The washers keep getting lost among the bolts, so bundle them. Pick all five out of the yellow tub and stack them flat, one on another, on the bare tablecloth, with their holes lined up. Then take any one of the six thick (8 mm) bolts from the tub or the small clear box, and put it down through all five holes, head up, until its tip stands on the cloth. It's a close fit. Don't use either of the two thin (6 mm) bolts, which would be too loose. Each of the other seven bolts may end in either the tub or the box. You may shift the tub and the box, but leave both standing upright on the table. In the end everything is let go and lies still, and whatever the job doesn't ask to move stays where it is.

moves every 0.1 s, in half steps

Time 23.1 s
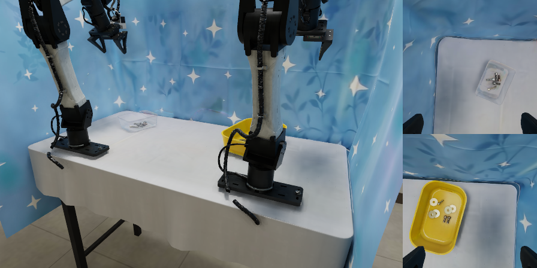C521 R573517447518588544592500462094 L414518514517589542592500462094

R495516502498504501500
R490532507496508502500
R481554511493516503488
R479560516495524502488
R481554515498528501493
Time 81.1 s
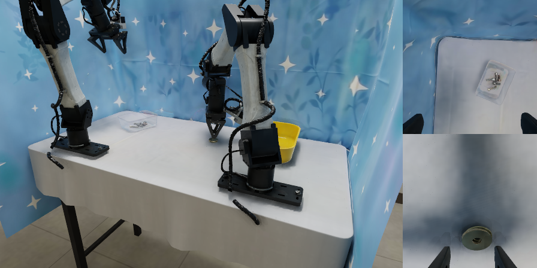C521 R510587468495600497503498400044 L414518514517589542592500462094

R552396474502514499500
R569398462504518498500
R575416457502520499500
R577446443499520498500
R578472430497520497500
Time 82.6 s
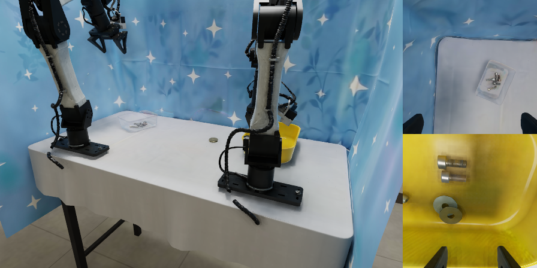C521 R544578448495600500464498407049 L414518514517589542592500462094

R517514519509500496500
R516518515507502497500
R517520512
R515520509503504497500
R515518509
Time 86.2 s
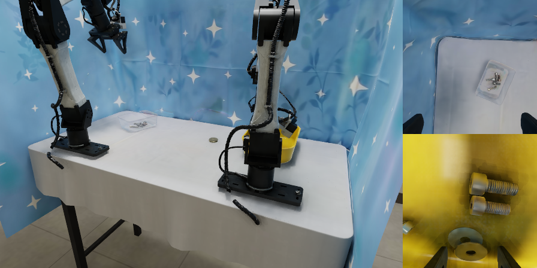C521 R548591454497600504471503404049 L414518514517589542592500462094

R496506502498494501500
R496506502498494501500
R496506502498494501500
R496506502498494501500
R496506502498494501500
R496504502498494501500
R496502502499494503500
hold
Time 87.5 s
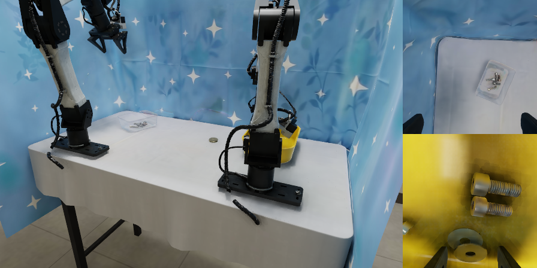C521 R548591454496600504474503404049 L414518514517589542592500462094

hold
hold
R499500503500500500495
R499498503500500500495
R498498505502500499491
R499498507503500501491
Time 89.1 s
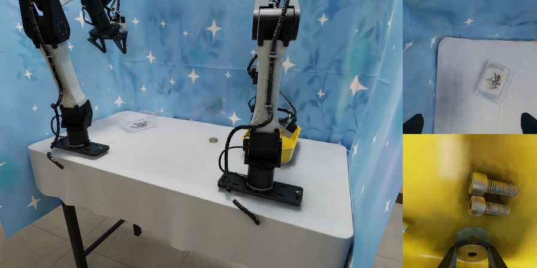C521 R548590454496600503475502403031 L414518514517589542592500462094

R514392498503496501500
R495378498501488502500
R472380497497480503500
R438418499492478506500
R415452501490478507500
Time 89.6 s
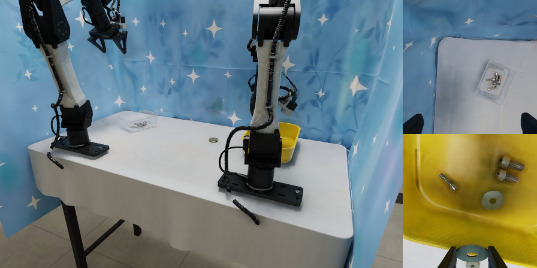C521 R546574460497600506484506401031 L414518514517589542592500462094

R413474502490482507500
R416486508488488508500
R417488516490492507500
R419484519492494506500
R415490516494494505500
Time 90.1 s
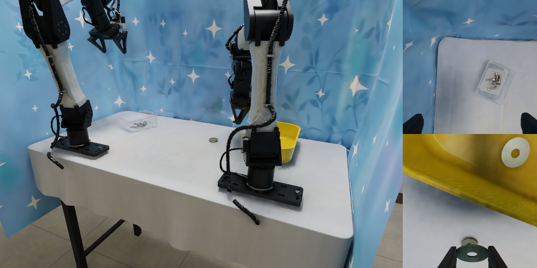C521 R530573465495600503499503400031 L414518514517589542592500462094

R422496511494494505500
R428500506492496506500
R444496503494498505500
R459500497495500504500
R467504491496502506500
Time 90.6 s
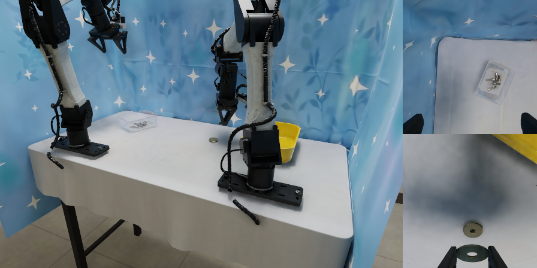C521 R519576468494600500507500400031 L414518514517589542592500462094

R471508489496502506500
R473512488496502506500
R474514486
R477516482495502504500
R477516484
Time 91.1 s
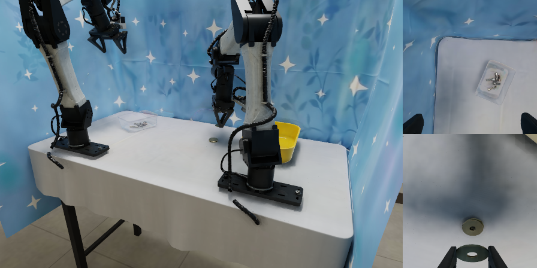C521 R516578467494600500509500400031 L414518514517589542592500462094

R477516484495502504500
R480514485
R483508486495502504500
R487504486495504504500
R490502487496504502500
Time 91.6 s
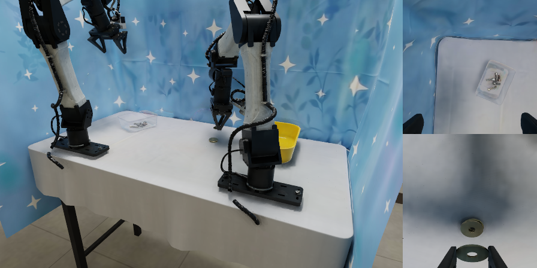C521 R514580467493600499510500401031 L414518514517589542592500462094

R490500487496504502500
R489500485495504502500
R489500485495504502500
R492500486495506504500
R492500486495506502500
R492500486496506502500
R492500486496504502500
R492500486495504502500
R491500484495504504500
R491500484495504504500
R485512481493504503500
R478526477492502506500
R476536480492504506500
R477538484494504505500
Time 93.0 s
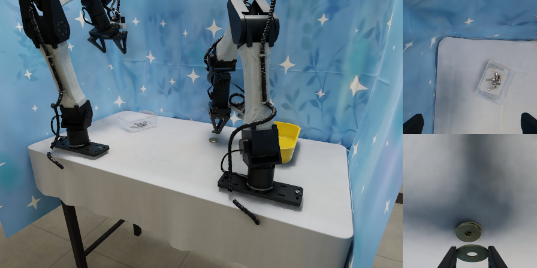C521 R513584466493600497511498401031 L414518514517589542592500462094

R479530492495506504500
R482518495497506503500
R486514493497506503500
R487514491497506503500
R488518488497506503500
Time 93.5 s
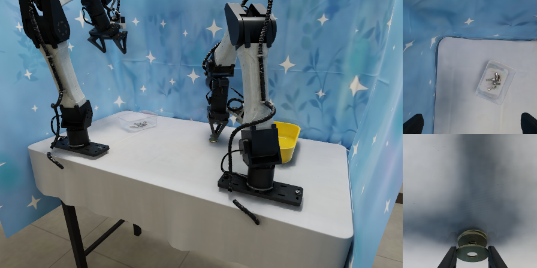C521 R512588467493600498511499401031 L414518514517589542592500462094

R489514485495504502500
R489508485495504502500
R492500493496506502500
R497496497499506503500
R497494497500506500500
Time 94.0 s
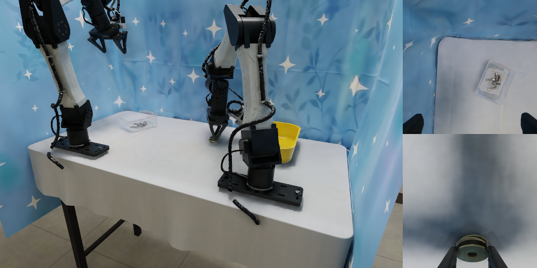C521 R511589467493600498511498401031 L414518514517589542592500462094

R497494497498506501500
R496494495499506503500
R496494495499506503500
R496494495499506503500
R495494494498506501500
R495494494496506502500
R497494493496506502500
R497494493498506501500
R495494494498506501500
R497494493498506501500
R497494493496506502500
R497494493496506502500
R497494493498506501500
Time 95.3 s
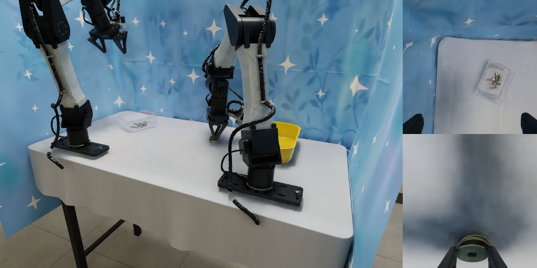C521 R511589467492600498511499401031 L414518514517589542592500462094

R495494494498506501514
R497494493496506502513
R497494493498506501508
R497494493498506501500
R497494493498506501500
R497494493498506501500
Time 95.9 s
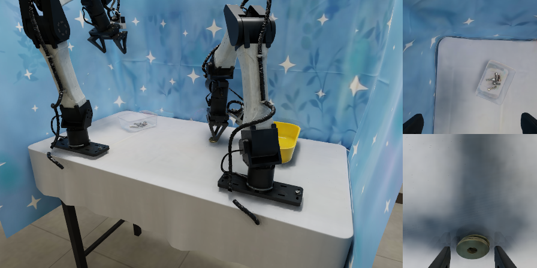C521 R511589467492600498511499401044 L414518514517589542592500462094

R497474493498506501500
R497456493498506501500
R513424490498496501500
R527394488500486500500
R549388478502472499500
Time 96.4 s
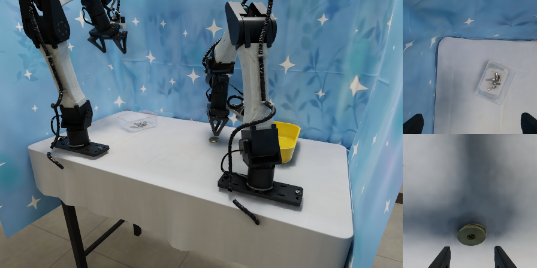C521 R512583467493600497512498401044 L414518514517589542592500462094

R570394466503460497500
R585424450499452494500
R587448445499446492500
R587468441500440491500
R588482432500438489500
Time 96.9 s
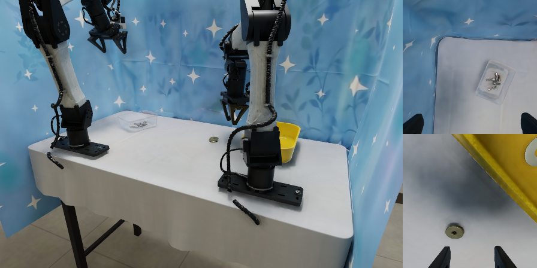C521 R527573462494600499536501407044 L414518514517589542592500462094

R589484431500438491500
R588482438502438490500
R585486446504436489500
R580492448504436489500
R569508462505436491500
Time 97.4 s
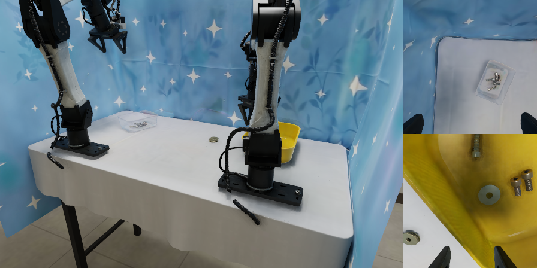C521 R543574452497600498563500422044 L414518514517589542592500462094

R558518478507440490500
R541514494509452491500
R527514507510462493500
R520514515510470493500
R517518514510476493500
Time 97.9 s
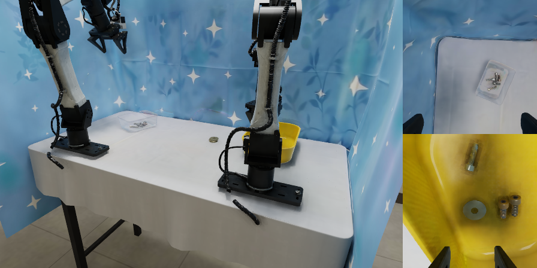C521 R549578450499600500580501439044 L414518514517589542592500462094

R517520512506482495500
R516520510505484496500
R516520510505486496500
R514520507505488496500
R513520505503488497500
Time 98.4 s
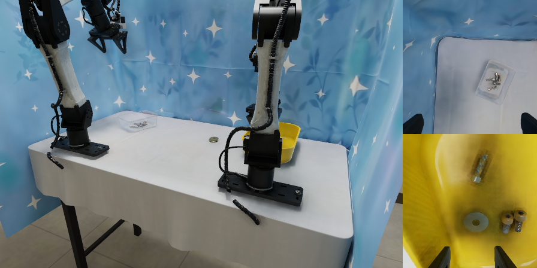C521 R550582452500600502584501446044 L414518514517589542592500462094

R513516505503490497500
R512512503503492497500
R510506502503496497500
R509504500
R508502499
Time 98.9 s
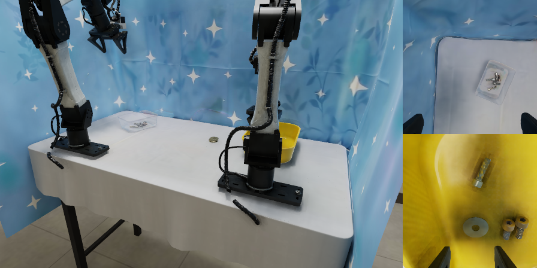C521 R550583452500600503585502448044 L414518514517589542592500462094

R508504499
R507504497
R507504497
R509502496
R507502497
R508502499
R508502499
R508502499
R508502499
R511516500498496496504
R513528499498494496505
R513534499498494496500
R510530502
R510520507
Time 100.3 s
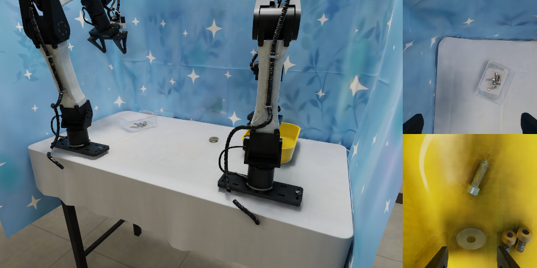C521 R551588452501600501586500450048 L414518514517589542592500462094

R508518507
R506518504
R505520502
R505514502
R505508502
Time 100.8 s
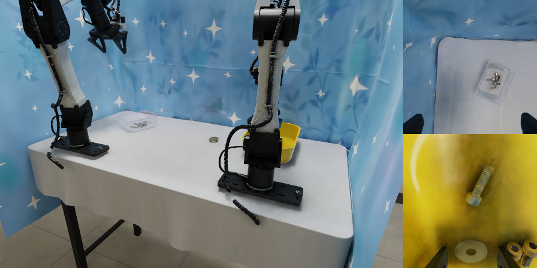C521 R552591452501600502587500450048 L414518514517589542592500462094

R502504504
R497502503502498499500
R497502503
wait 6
R501500502502500499495
R500500500500500500495
R500500500501500502491
R500500500501500502491
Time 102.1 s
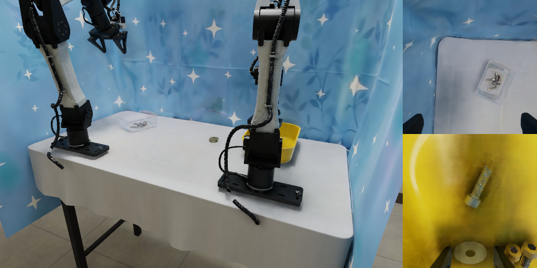C521 R552591453502600502587500450039 L414518514517589542592500462094

R497500499501500502491
R496500500499500503491
R497500497499500503491
R497500497499500503491
R497500497499500503495
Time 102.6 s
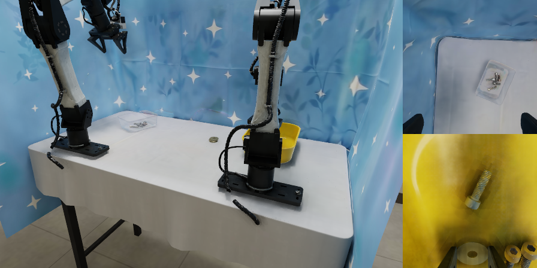C521 R552591453502600503587500450031 L414518514517589542592500462094

R495500498499500503495
R496480495499500503495
R496460495499500503506
R486424498
R477386504
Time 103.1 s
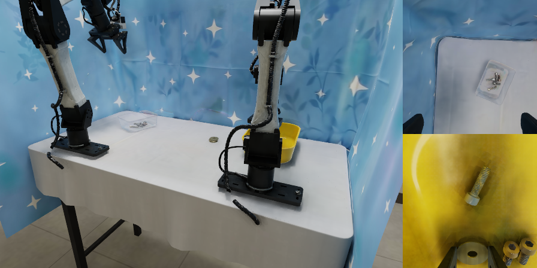C521 R552589453502600502587499451031 L414518514517589542592500462094

R457358513
R437352511
R419388501493506503500
R413424493488508503500
R419448491486512504500
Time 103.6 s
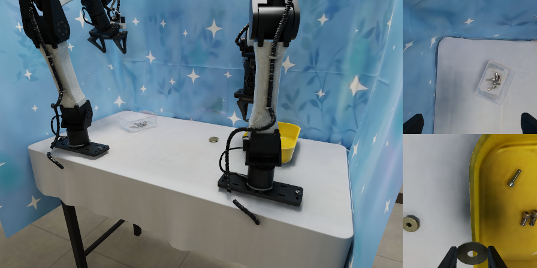C521 R539570460502600507589502455031 L414518514517589542592500462094

R422464498488512503500
R422476507487514501500
R422484511489512500500
R424500511489512500500
R433510508492512501500
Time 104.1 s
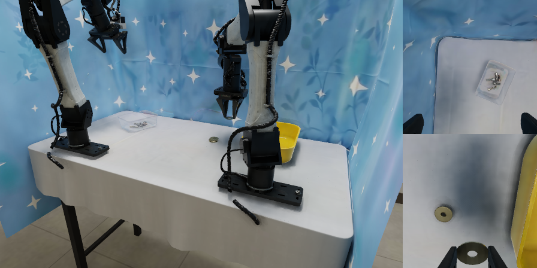C521 R523570464501600503589500455031 L414518514517589542592500462094

R443516506494514501500
R456508509498512501500
R465508514501510502500
R473510512503510501500
R478512510501508502500
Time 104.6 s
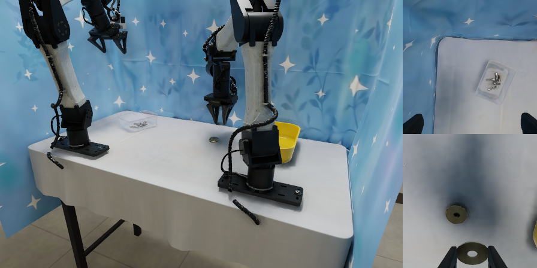C521 R515575465501600501588499453031 L414518514517589542592500462094

R481512506501508502500
R485514500498506501500
R487516495496506500500
R488516492496506500500
R488516492496506500500
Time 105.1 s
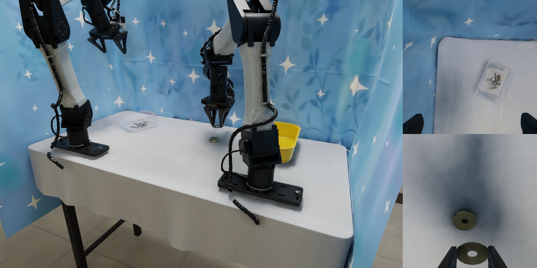C521 R513578466501600502588500452031 L414518514517589542592500462094

R488514492496504500500
R490508493496504500500
R494504492496504500500
R496500491496504500500
R497500488496504500500
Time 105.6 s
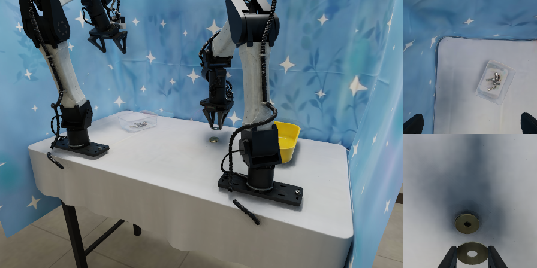C521 R512580467501600503588501452031 L414518514517589542592500462094

R497498488496504500500
R497498488495504498500
R496496491496504500500
R496496491496504500500
R498496490496506500500
R498496490496506500500
R498496490496504500500
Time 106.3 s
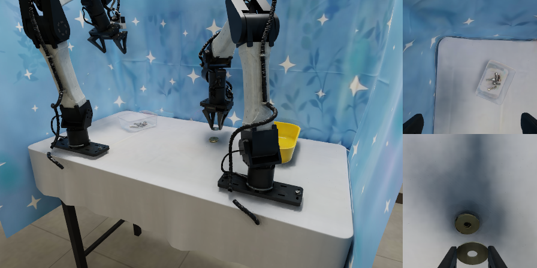C521 R512580467501600503588501452031 L414518514517589542592500462094

R498496490496504500500
R498496490496504500500
R491512491492504501500
R486524493492504501500
R484534494490504502500
R481532493491504504500
R483522492491504504500
R486516493494504505500
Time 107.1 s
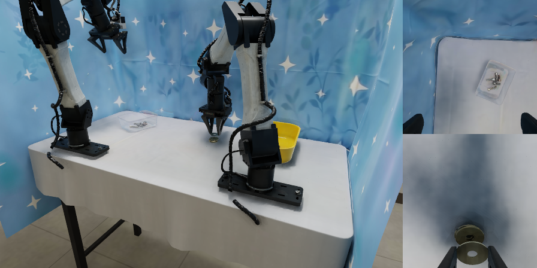C521 R511586467501600500588499452031 L414518514517589542592500462094

R486514493494504505500
R487516491494504505500
R489510490493504503500
R488506488493504503500
R493500490494504501500
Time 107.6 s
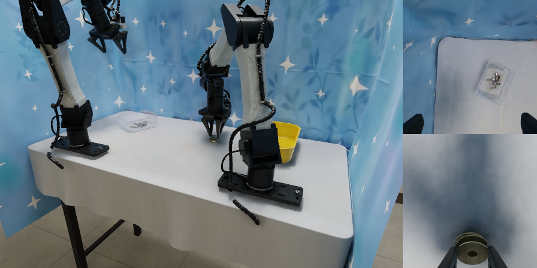C521 R511588468501600501588499452031 L414518514517589542592500462094

R500500491495504498500
R500500491495504498500
R500500491496504500500
R500500489496504500500
R500500489495504498500
R500498489495504498500
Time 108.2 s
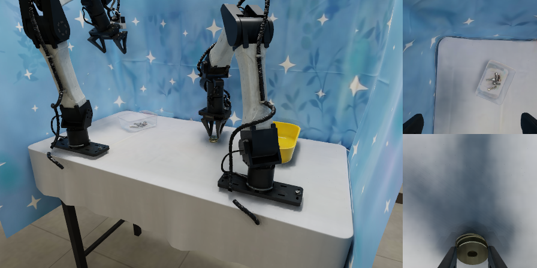C521 R511589468501600501588499452031 L414518514517589542592500462094

R499496492496504500500
R500496491495504498500
R500496491495504498500
R500496491495504498500
R500496489495504498500
R500496491495504498500
R500496491495504498500
R500496491495504498500
R500496491495504498500
R500496491495504498527
R500496491495504498527
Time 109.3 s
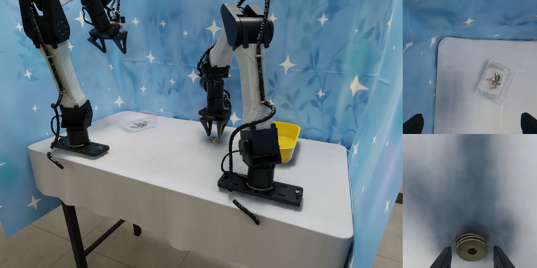C521 R511589468501600501587499451049 L414518514517589542592500462094

R500496491495502498515
R500496491495502498500
R500496491
R500496491495502498500
R500496491495502498500
R500496491496502500500
R499496492
R499496494
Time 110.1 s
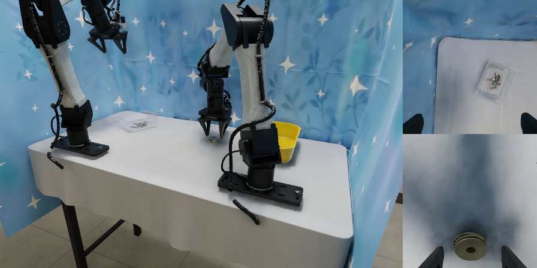C521 R511589467501600500587499450057 L414518514517589542592500462094

R498496496
R498496496
R498496496
R498496496
R498496496
R498496496
R497496499
R498496501
R497496503
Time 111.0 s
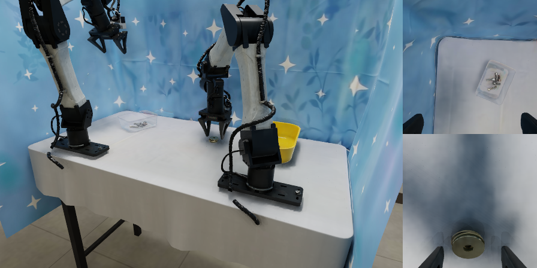C521 R511589466502600498587498450057 L414518514517589542592500462094

R497496503
R497496503 L506518499494500501500
R497496503 L513536499489500500500
R497496503 L522560499480500500500
R497496503 L529574500476502500500
R497496503 L531578506476500500500
R497496503 L534580507475500498500
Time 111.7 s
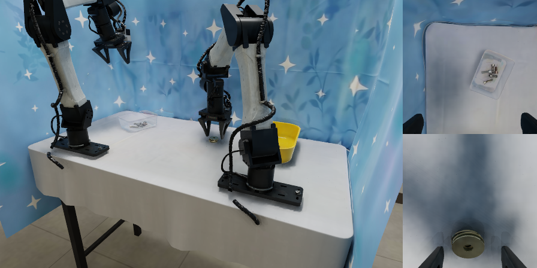C521 R511589466502600499587498450057 L418529512516594529592496460094

R497496503 L536580506475500498500
L536580508475500498500
L537582505474500496500
L538582502474498496500
L538582501474498496485
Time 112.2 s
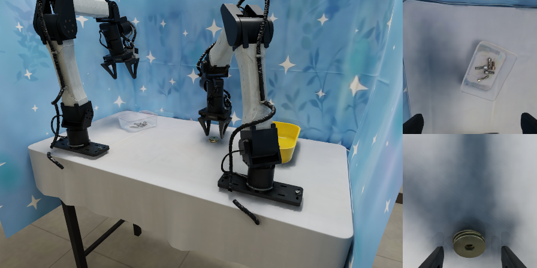C521 R511588467502600499587498450057 L423545513515598512591491460091

L539582498476498496485
L537584499476498496479
L536584497476496496486
L536584497476496496479
L535584495476496496486
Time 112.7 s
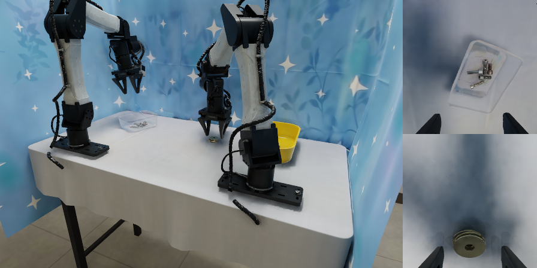C521 R511588467502600499587498450057 L428560513515599499592486463056

L536586492476496496479
L533582491476498496486
L526562490480498496493
L524552489482498495486
L523548487483498497486
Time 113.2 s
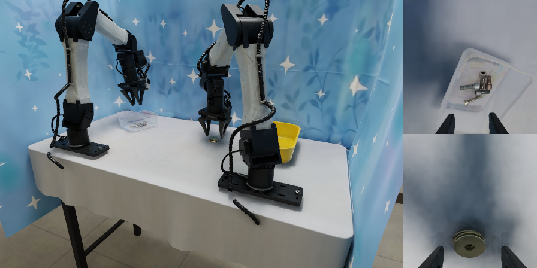C521 R511588467502600499587498450057 L432572515516598490592481465030

L521550484481498498492
L520548480479498498500
L515534480484498498500
L513528481486498498490
L512528479486498498490
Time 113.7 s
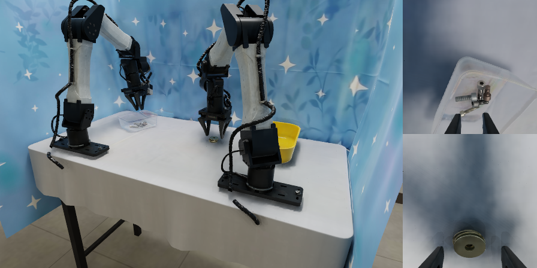C521 R511588467502600499587498450057 L434577515517598486592479466019

L512532477484498498495
L512534477482498499500
L512534477483498501500
L512530477483498501500
L510524478485498500500
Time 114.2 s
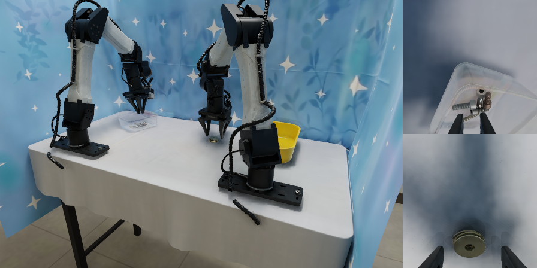C521 R511588467502600499587498450057 L435581515517597483592478467016

L508518479487498499500
L506512480488498499500
L506512480488498499500
L503512479488498499500
L503512479489498500500
L503512479489498500500
L503512477487498501500
L503512477487500501500
L503512477487500501500
L503512477487500501500
L503512477487500501500
L503512477487500501500
